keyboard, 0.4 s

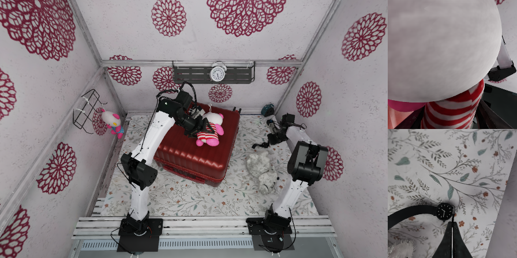R 486 823 585, 0 92 40, 96 -12 26, 3. L 61 584 447, 77 63 -8, 61 -77 -18, 68. Camera 894, 0 77 63, 100 0 0

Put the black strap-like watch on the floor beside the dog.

R> d1 z21 L> z13
